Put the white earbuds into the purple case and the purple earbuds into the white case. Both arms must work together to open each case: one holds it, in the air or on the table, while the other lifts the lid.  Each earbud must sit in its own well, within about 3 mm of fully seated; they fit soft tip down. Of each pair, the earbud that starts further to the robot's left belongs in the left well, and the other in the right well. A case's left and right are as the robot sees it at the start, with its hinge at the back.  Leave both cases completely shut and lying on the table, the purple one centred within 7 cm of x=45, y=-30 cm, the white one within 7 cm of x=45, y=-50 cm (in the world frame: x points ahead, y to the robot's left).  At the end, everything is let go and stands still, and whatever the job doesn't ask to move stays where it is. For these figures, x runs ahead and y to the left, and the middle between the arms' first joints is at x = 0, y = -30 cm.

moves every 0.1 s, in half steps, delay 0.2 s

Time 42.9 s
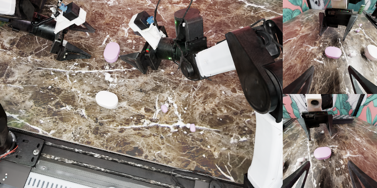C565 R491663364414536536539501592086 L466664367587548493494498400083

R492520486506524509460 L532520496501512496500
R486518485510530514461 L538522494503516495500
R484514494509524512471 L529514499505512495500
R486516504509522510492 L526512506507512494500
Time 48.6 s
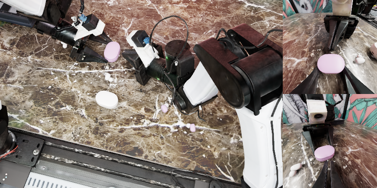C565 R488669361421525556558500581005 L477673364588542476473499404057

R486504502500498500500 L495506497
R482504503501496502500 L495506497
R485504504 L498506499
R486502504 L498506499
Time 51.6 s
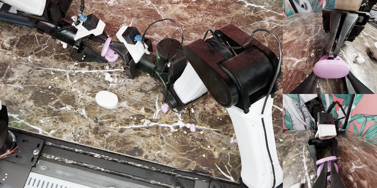C565 R480661363417510555555493583005 L477673364587542475473499404057

R498486501507498504500 L496506499
R498488501507498502500 L496506499
R499492498 L498506499
R499492498 L498506499
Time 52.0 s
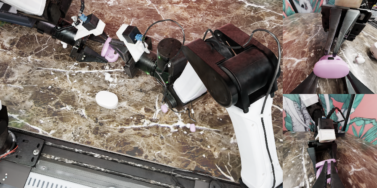C565 R479659364417507556555492583005 L477673364587542475473499404057

R511494495500500494500 L498506499
R525496492496502486500 L498506499
R536498487489504482500 L498506499
R542494485485504481500 L498506499
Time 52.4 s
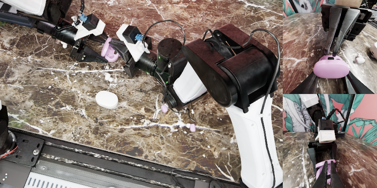C565 R479660364417509555555491583005 L477673364587542475473499404057

R541490489485504483500 L498506499
R539500492485504483500 L498506499
R536510488482504486500 L498506499
R533514485480504487500 L498506499
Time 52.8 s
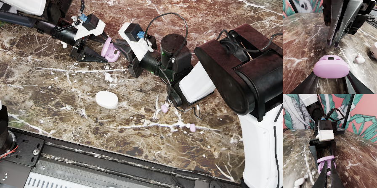C565 R483657362419517556556493583005 L477673364587542475473499404057

R533510485481504490500 L498506499
R528504489486502493500 L498506499
R527500491486502495500 L498506499
R524500490487502497500 L498506499
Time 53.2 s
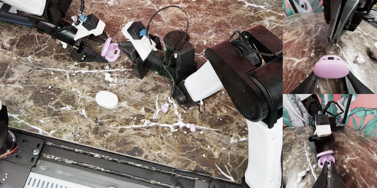C565 R486659361421524556557497582005 L477673364587542475473499404057

R520496489489502497500 L498506499
R518494489491500498500 L498506499
R514496490494500500500 L498506499
R514496490 L498506499
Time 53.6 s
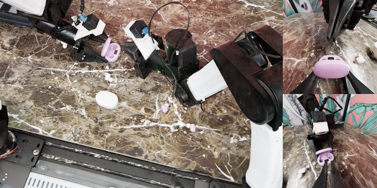C565 R487660361422528556558499582005 L477673364587542475473499404057

R514494490 L498506499
R514494490 L498506499
R512494491 L498506499
R512494491 L498506499
